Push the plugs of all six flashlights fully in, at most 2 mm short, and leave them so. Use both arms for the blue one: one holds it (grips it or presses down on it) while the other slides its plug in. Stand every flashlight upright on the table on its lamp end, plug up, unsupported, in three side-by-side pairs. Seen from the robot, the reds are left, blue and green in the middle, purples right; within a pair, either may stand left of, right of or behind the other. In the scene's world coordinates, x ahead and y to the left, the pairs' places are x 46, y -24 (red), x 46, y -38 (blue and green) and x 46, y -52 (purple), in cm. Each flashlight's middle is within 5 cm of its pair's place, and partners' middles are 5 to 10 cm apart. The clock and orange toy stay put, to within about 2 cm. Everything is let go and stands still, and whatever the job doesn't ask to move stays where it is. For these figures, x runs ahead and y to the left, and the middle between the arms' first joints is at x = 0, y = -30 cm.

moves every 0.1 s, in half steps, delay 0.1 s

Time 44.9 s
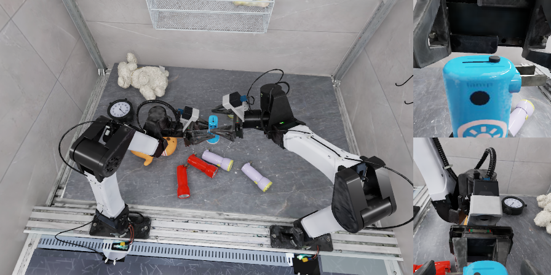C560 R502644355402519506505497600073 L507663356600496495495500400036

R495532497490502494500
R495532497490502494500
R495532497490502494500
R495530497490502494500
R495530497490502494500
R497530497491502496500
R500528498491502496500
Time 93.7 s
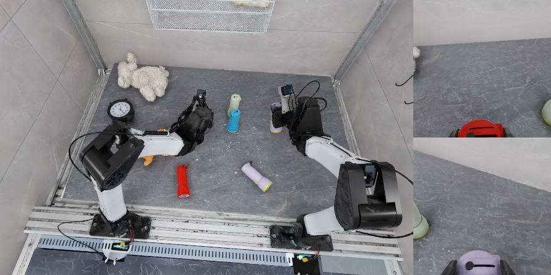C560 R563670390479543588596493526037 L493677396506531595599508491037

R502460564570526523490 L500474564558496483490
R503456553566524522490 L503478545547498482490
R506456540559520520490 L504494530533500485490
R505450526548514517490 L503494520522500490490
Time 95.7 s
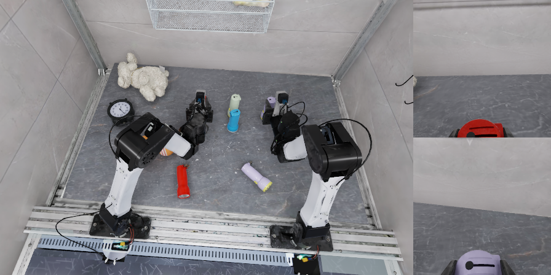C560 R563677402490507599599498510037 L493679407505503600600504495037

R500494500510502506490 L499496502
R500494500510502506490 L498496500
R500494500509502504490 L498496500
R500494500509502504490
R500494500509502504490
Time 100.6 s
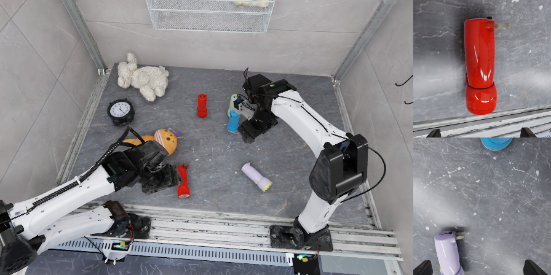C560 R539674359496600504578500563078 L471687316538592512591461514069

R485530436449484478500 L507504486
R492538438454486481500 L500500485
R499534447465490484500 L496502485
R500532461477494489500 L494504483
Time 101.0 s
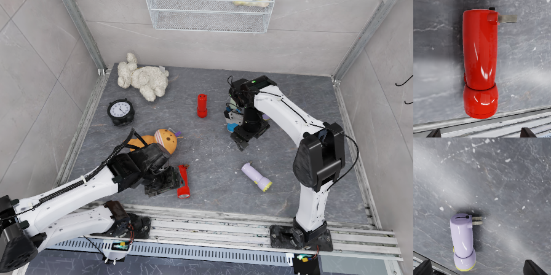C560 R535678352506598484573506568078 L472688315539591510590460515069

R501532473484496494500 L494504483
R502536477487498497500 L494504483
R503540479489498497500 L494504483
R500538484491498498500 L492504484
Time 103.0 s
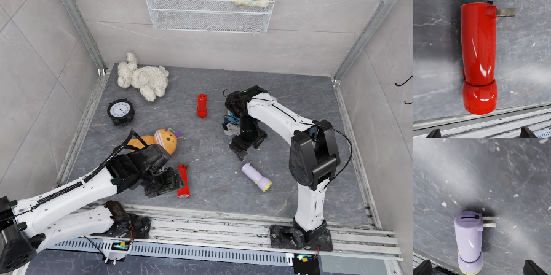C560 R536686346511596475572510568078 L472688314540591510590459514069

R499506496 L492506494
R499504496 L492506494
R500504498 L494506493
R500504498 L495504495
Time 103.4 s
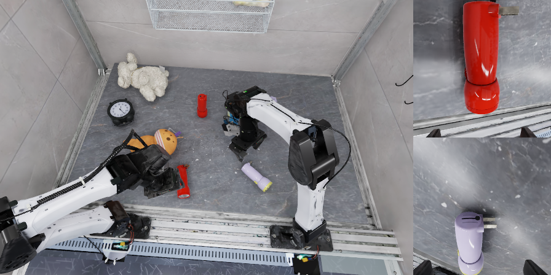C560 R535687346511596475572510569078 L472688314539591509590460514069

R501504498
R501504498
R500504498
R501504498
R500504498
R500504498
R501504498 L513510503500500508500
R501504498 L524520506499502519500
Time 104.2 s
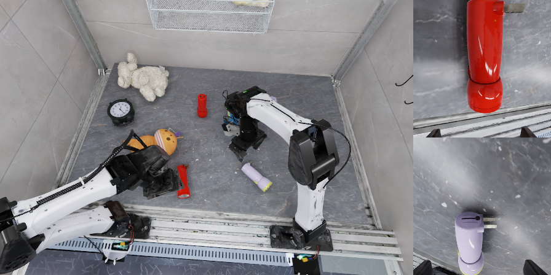C560 R535687346511596475572510569078 L472689313539592508591460514069

R500504498 L530530511499500521500
R500504498 L535530524503498518500
R500504498 L533524531508496506500
R500504498 L535518530512496497500
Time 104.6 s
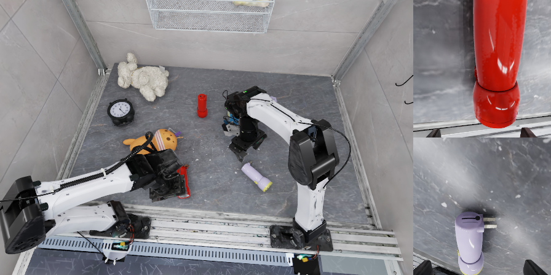C560 R535687346511596474572510569078 L473696311526596501595474514069

R500504498 L532522529511496495500
R501504498 L526530522509496496500
R501504498 L519532516506496499500
L516528514506498499500
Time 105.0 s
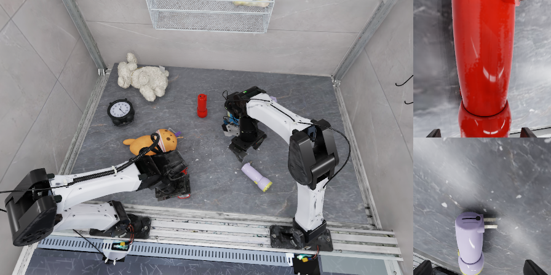C560 R535687346511596474572510569078 L477700313527596503595472514069

L517518516508498498500
L514514515508498498500
L509506512506498499460
L507502511504498499460
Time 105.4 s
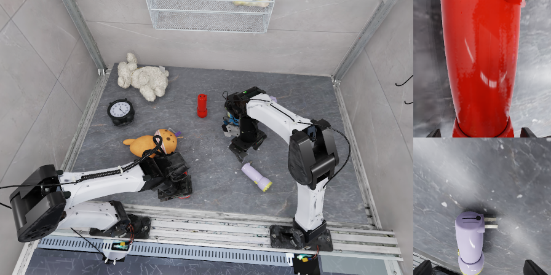C560 R536687346511596474572511569078 L478703314528596504595471514060

L504502509504498501460
L502502510504498501460
L502502510504498501460
L502502510504498501460
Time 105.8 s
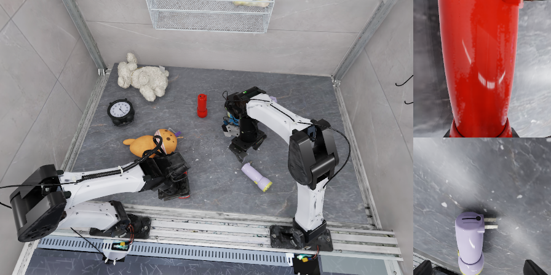C560 R536687346511596474572511569078 L479703314529596504595471514044

L502476510
L502452510
L504426509
L507404511
L504434507
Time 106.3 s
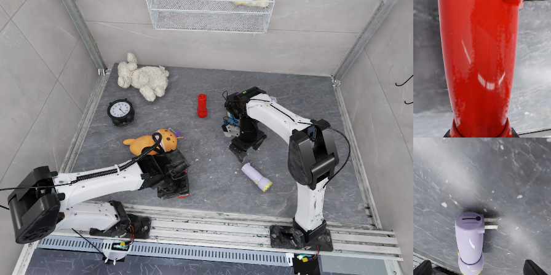C560 R536687346511596474572511569078 L479697314529596505595471515044

L497472503
L491500498500500506490
L494502501
hold
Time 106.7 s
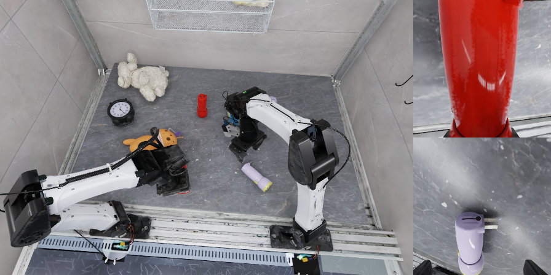C560 R536687346511596474572511569078 L479692315529595505594470514044

L499500504
L499498504
L499498504
L501498504
L501498504
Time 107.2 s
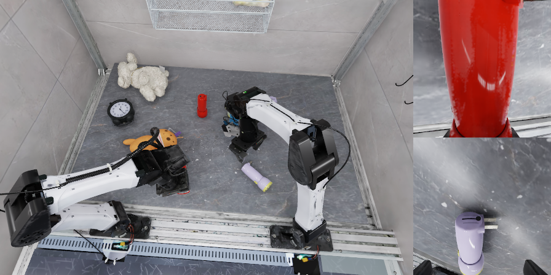C560 R536687346511596474572511569078 L479692314529596505595471514044

L501498506
L501496506
L501496506
L501496506
L501496504
L501496506
L504498507501502506490
L508500508501504512490
L514500515502508524490
L520498520502510531490
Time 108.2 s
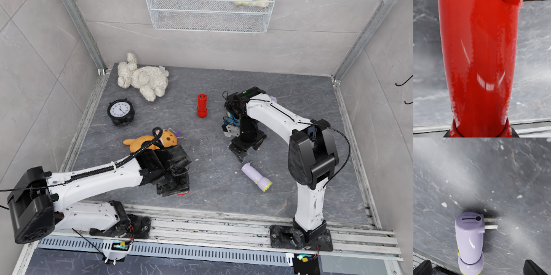C560 R536687346511596474572511569078 L479694314523597504596476514044

L519498524502512539490
L512502522501514543490
L505502519502516547490
L500504516500518549490
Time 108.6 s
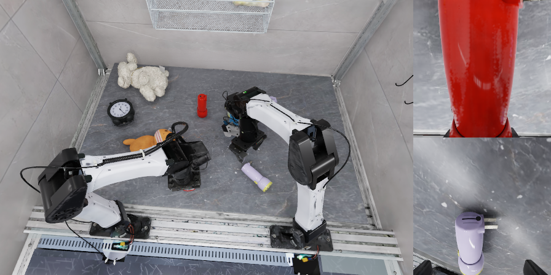C560 R536687346511596474572511569078 L484694318506600502599494509044

L496508516501518551490
L492512517499516552490
L487532514500514548490
L485550512498514542490
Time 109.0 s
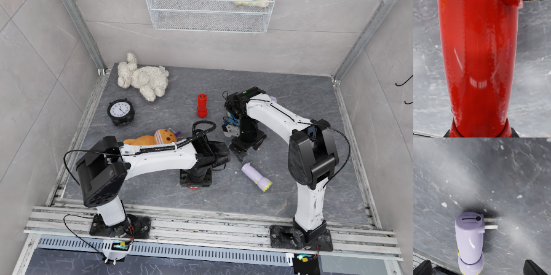C560 R536687346511596474572511569078 L487697321484599502599516502044

L481546507499510529490
L485534504501508518490
L488514503502506510518
L488510503502504510518
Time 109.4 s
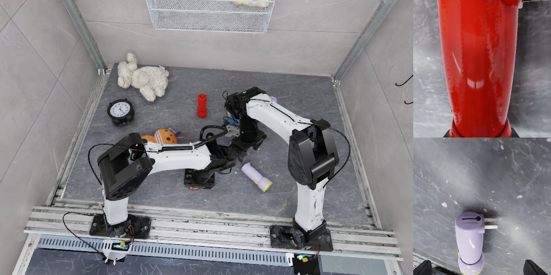C560 R536687346511596474572511569078 L487703322473596501596527499045

L486508503501504510516
L486502502500504508500
L491488498497504503500
L496476499494502500500
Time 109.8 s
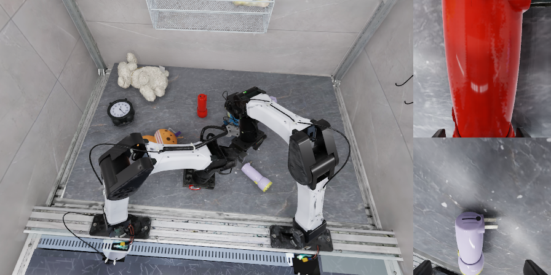C560 R536687346511596474572511569078 L487704322473596502596527498061

L502454508487502491500
L508432516480500480500
L505428542475498474518
L497432559472498470518
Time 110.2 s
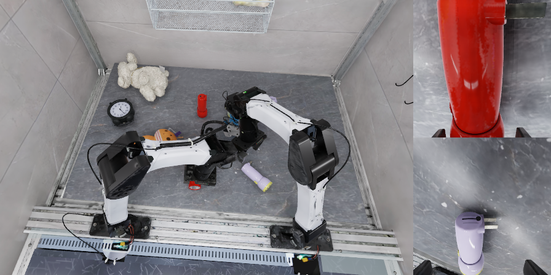C560 R536687346511596474572511569078 L489699325479598498598521498065

L493454543476502477509
L490466540476506479500
L492474535476508479500
L496476540476508479500
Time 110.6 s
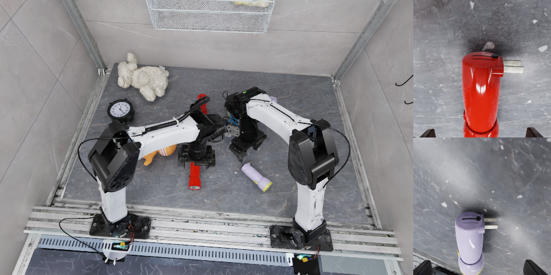C560 R536687346511596474572511569078 L489693336492599490600508500078

L494486533480506485500
L495494520481506488500
L497496511481508490500
L499494513483506490500
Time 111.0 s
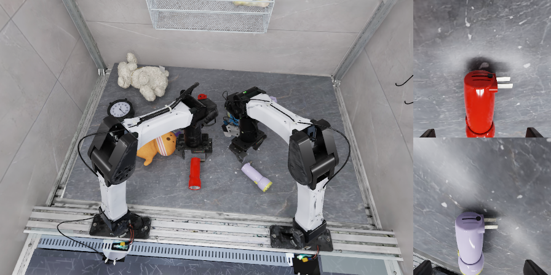C560 R536687346511596474572511569078 L488690343501599484600499500078

L497494513485504491500
L494496510486502493500
L496496507486502495500
L498496507486502495500
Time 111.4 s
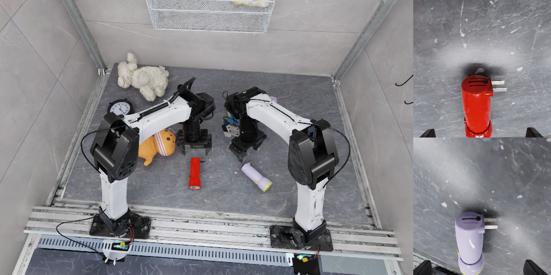C560 R536687346511596474572511569078 L488689346506598481600494499078

L496496509486502495500
L495496505488502495500
L496498499489502497500
L496500493489502499500
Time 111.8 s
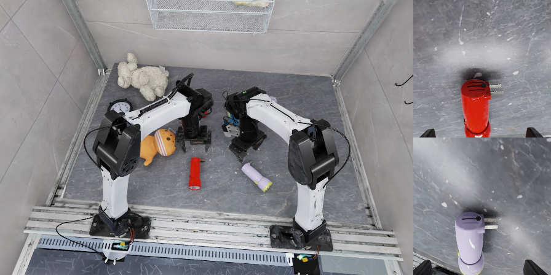C560 R536687346511596474572511569078 L488689349508597479600492499078

L498500492491502498500
L499500494491502498500
L499500494492502500500
L497500495492502500500
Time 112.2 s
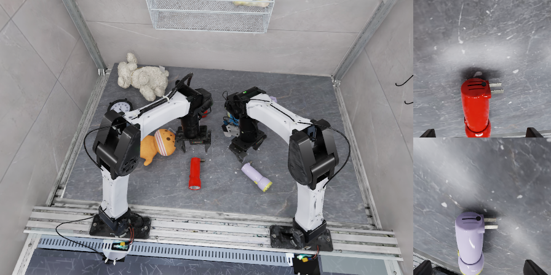C560 R536687346511596474572511569078 L488688349508597478600491499078

L497500495492500500500
L497502495492500500500
L497502495492500500500
L497502495492500500500
L497502495492500500500
L497502495492500500500
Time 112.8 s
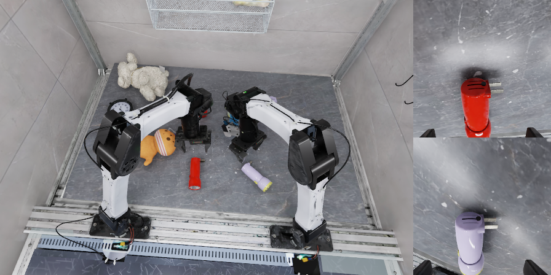C560 R536687346511596474572511569078 L488688349508597478600491498078

L497500495494500500500
L499500496
hold
hold
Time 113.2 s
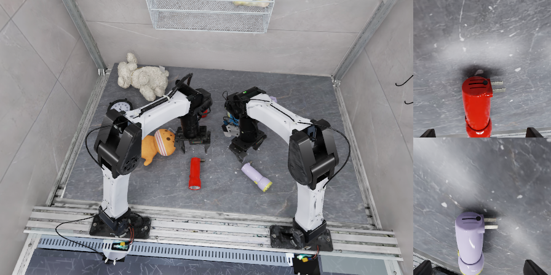C560 R536687346511596474572511569078 L488689348508596475600491499078

hold
R500518494500502502500 L508518498499500502500
R503536487500506502500 L515538496500498506500
R504550483 L516554492500498506500
R500544492505504503500 L514558490
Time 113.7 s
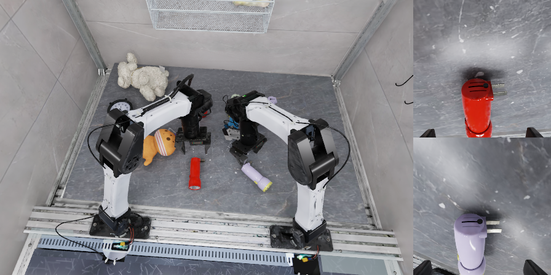C560 R537692343512595471572512568078 L488691348507596473600492499078

R494534501508504506500 L511554487
R492520508510502506500 L508540492
R491516506510502506500 L509534496504496501500
R493514506507502504500 L507532494
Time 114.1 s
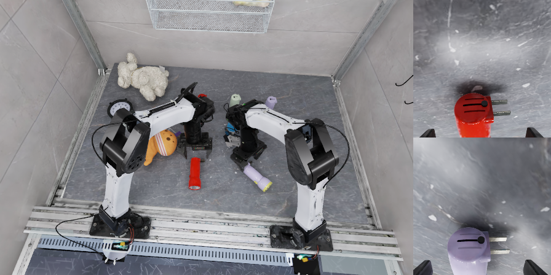C560 R538698341512595470573512567078 L489698346506596473600493499078

R494514501507502504500 L506532492
R495512503507502504500 L506530490
R494512501507502504500 L506528492
R493508504507502504491 L504530491502498501491
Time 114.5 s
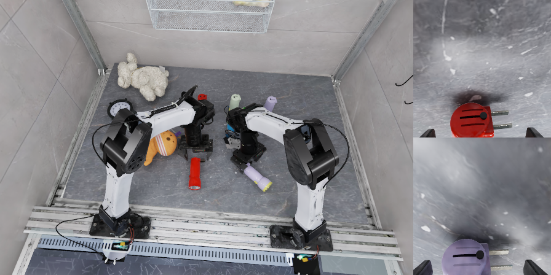C560 R538702341511595471573512567078 L490701346507596474600493500078

R493508504505502503491 L504530491502498501491
R493502504505502503495 L504524491503498503495
R493498504 L504516493
R494498501 L505512495
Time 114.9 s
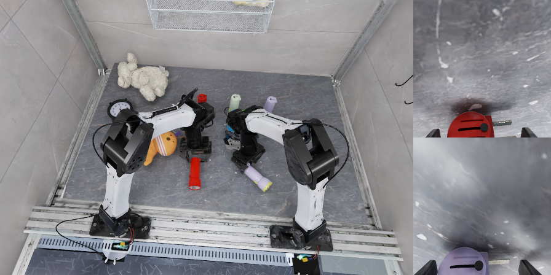C560 R538703341511595472573512567070 L490703346507596474600492500070

R494496501 L500512494
R494496501 L500512494
R496496501 L500512494
R496496501 L500512494
R496496501 L500512494
R496496501 L500512494
R496496501 L499512494
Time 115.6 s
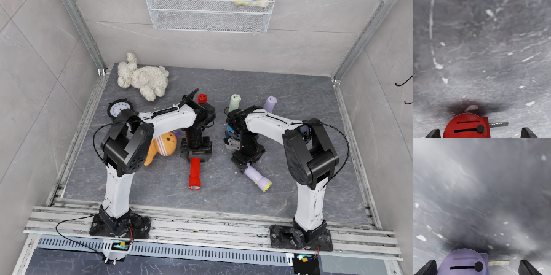C560 R538703341510595472573512567070 L491703345508596475600492500070

R496496501 L497508497
R496496501 L498504500
R496496501
R496494501
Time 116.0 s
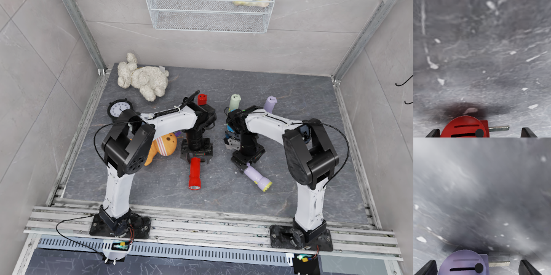C560 R538704341510595472574512567070 L491704345507596474600493501070

R498494500
R498494500
R499494502
R499494502
R499494502502500501460 L498500499500500500460
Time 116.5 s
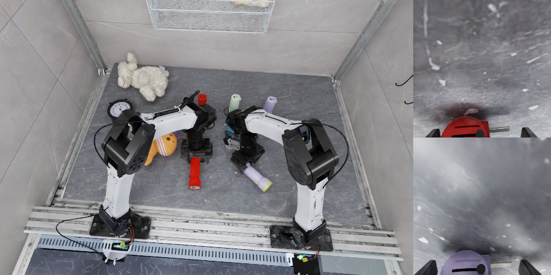C560 R537704341510595472574512567070 L491704345507597475600493501070

R500494502502500501460 L498500499498500500460
R500494502502500501460 L500500498498500500460
R500496502502498500464 L502500500500500498462
R501496504502498500464 L500500500500500498462
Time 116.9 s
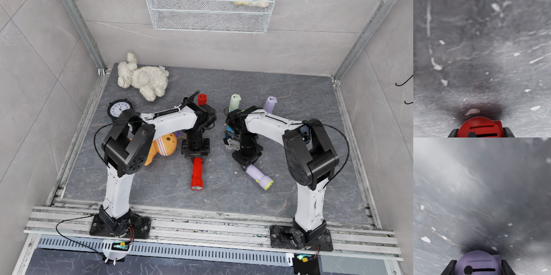C560 R537703340509596472574512566037 L490705345506597475600494501038

R501496504502498500464 L500500500500500498462
R500496502 L498500500
R498496500 L496500499
R498496499 L494500500
R495496497 L492500500
R498468499 L492470500
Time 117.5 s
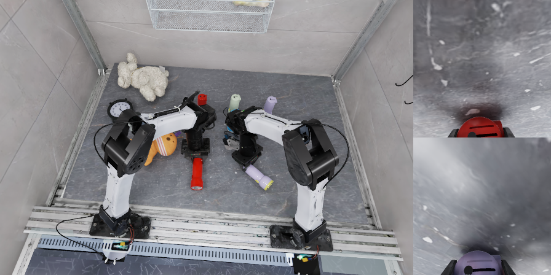C560 R537703340510596472573512567037 L490705345506597475600494501038

R498442500 L492440500
R500414502 L493410498
R500394502 L496380501
R503422497 L497402503
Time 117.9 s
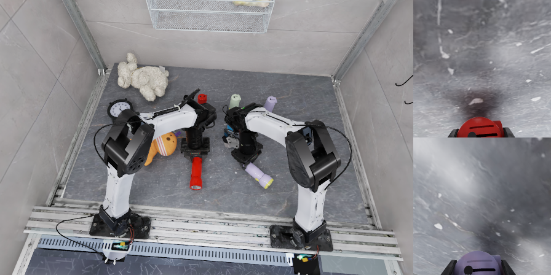C560 R536697341509596474573512567037 L490701345504596474600496501038

R510456489 L493434498
R511486485495500495490 L487468491
R508496490 L490484492
R506500492 L490490494
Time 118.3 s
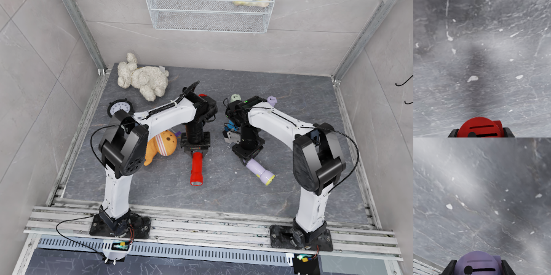C560 R535691341508596475573511567037 L490695345505597475600495501038

R506502492 L493488498
R507500494 L499484502
R505500497 L499480504503500495490
R503498497 L499480504503500495490
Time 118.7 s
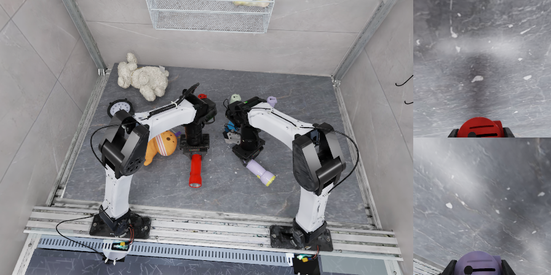C560 R536692340509596474573511567037 L489696344504596473600496501038

R503498497 L499480504503500495490
R503498497 L499480504503500495490
R503498497 L499480504503500495490
R504498499 L499480504503500495490
R503498497 L499480504502500493490
R503498497 L501480504503500495490
R503498497 L500480502
R506498499 L500480502
R506498499 L500480502
R504498499 L500480502
R507494502502502500490 L501476506509502494490
R508490506507502502490 L502474510513504493490
R512480515518506506490 L503468518525506492490
R517470525530510511490 L503470526533508493490
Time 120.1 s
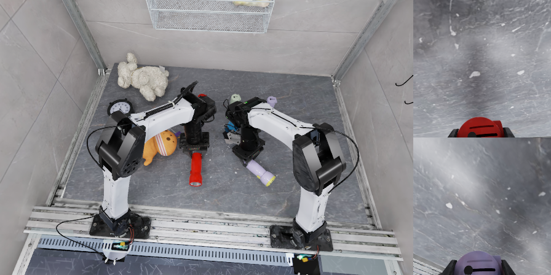C560 R536692340508596475573511567037 L490693345507597477600493500038

R518460537541514514490 L501468535544508493490
R521456548548518517490 L507464542549510491490
R521458557550520516490 L511464545553512490490
R519460559552520516490 L513462550557514489490
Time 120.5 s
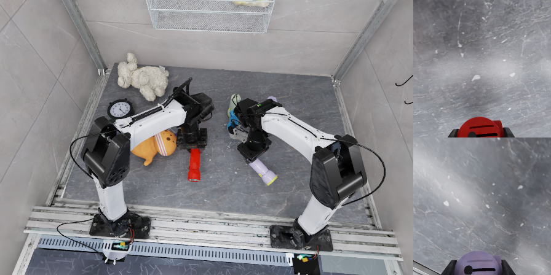C560 R538686342499600491577506564037 L489687349510599495599490496038

R518460561552520516490 L514462554557514489490
R518460563554520517490 L515460558559512489490
R517456568554520519490 L520456561561512488490
R518454570556520519490 L520454563563512488490
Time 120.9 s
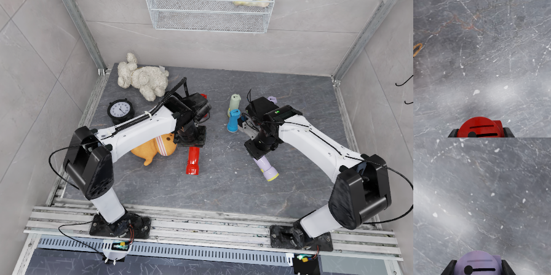C560 R542680346491599513582500558037 L488682353514597519599488488038

R515450573556522519490 L522450562563512488490
R515446573558522518490 L523446566565512487490
R515442575559522520490 L526442568566512485490
R518440576561522519490 L526438568568512484490
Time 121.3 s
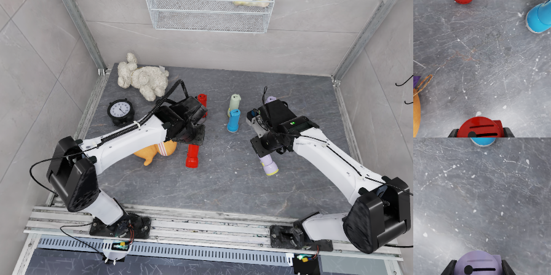C560 R544675350485593535587495550037 L488677359519589541597488479038

R517436580563522521490 L526434568568512484490
R517432580563522521490 L528430569570510484490
R517428582566524522490 L532432574570510482490
R520424584566524522490 L531438579572510482490
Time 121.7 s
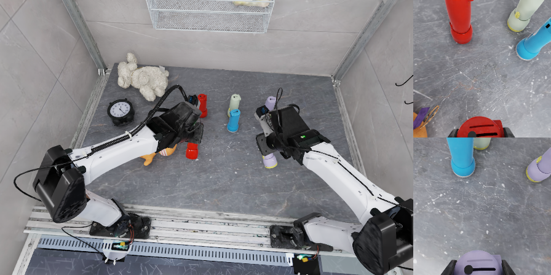C560 R547671355481581555591493541036 L489673365526575560595491470038

R525430591568524522490 L531446587573510479490
R529436596568524524490 L528452594575510479490
R535444603570524523490 L524450601576510476490
R538444606572524525490 L527454605576510476490
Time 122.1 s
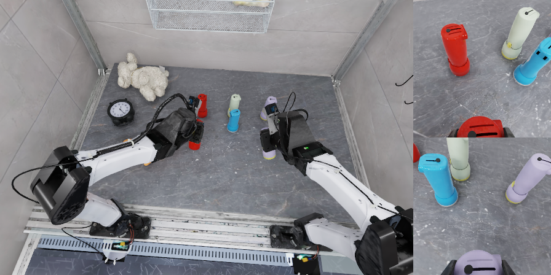C560 R551670362482566573595493530036 L491673373533557575592496462038

R539442610576524524490 L528468594571510478490
R539438610577522526490 L532476583567512479490
R532440599574518522490 L529486563557510479490
R527436588569516519490 L525488547546508480490
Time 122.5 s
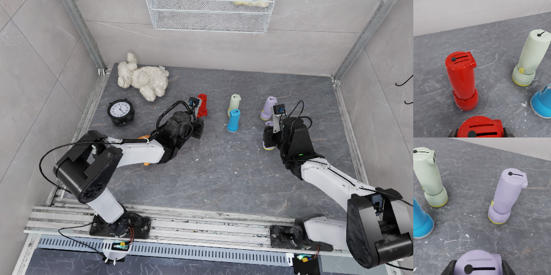C560 R557676373486549586598496519036 L492679385538537585591501459038

R521434573562512517490 L520494530537506482490
R516426556553510513490 L513496519526506487490
R515438542544508511490 L507494511518504491490
R510450532537506509490 L501496506513504495490
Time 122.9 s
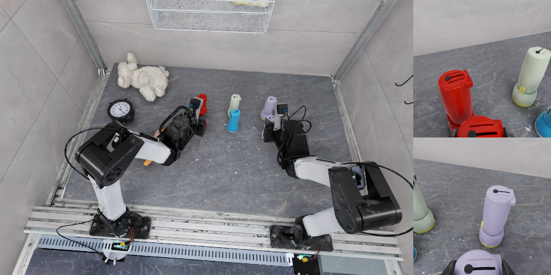C560 R560677380487534593599498514036 L495679390541523588590501457038

R511466528531506507490 L501496504512502497490
R513472526528506505490 L501496504510502498490
R515468525526506506490 L501496506510502498490
R516472523524506504490 L501496504509502496490
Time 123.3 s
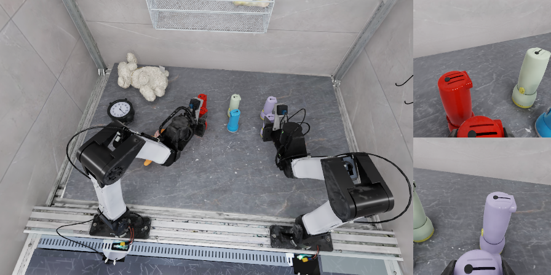C560 R559678382487528595599499514036 L495679390542522588590501457038

R515478519522506505490 L501496504509502496490
R513484517519506503490 L501496504509502496490
R514484515517506504490 L501496506509502496490
R513484511513506503490 L501496506507502496490
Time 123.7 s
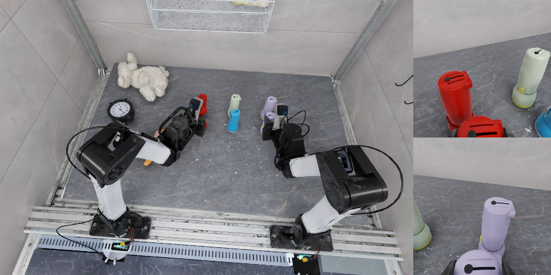C560 R560678384487523596599500513036 L495679390542522588590502456038

R515484509511506501490 L501494504507500496490
R515484509511506501490 L501496504506500499490
R515484509511506501490 L501496504506500499490
R515484509511506501490 L501496504506500499490
R515484509511506501490 L501496504506500499490
R515484509511506501490 L501496504506500499490
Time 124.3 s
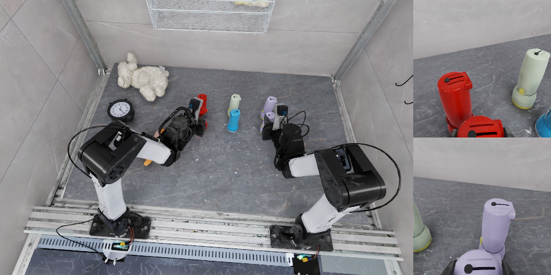C560 R560678384487522597599500513036 L495679390543521588590501456038

R512484507509504502490 L500494502506500499490
R512484505509504502490 L500496502
R510484506509504502490 L500496502
R510484506508504500490 L500496500
